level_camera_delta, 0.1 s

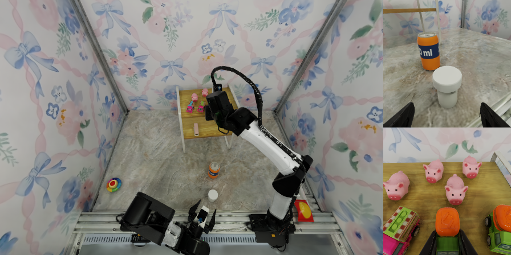R 102 520 544, -7 48 87, 100 -1 9, 25. L 72 809 177, 51 13 85, 85 1 -52, 76. Camera 878, 0 78 63, 100 0 0

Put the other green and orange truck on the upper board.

R500500498499499500475 L498501501501500501501
